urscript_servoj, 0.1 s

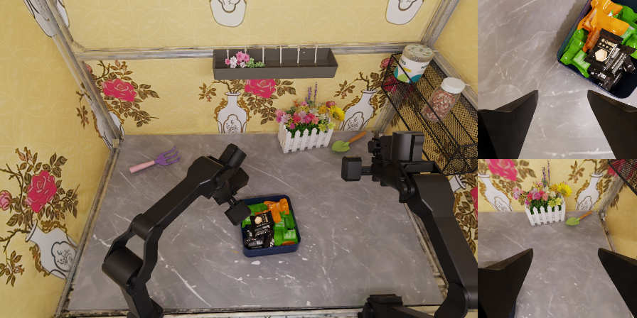R joints 0 70 75 -45 1 0, 351 -306 291, 77 -1 -64, -1 -100 0, 85. L joints -35 101 91 -64 -3 19, 322 88 157, 26 -12 -96, -79 -60 -14, 64. Camera -116 53 898, 63 -1 -78, -3 -100 -1
servoj([-0.0005, 1.2153, 1.3150, -0.7880, 0.0089, 0.0083]) # right
rq_move(2) # right
servoj([-0.6179, 1.7631, 1.5860, -1.1090, -0.0515, 0.3325]) # left
rq_move(66) # left

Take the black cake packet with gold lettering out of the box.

servoj([-0.7316, 2.0215, 1.8452, -1.2634, -0.0280, 0.4445]) # left
rq_move(65) # left
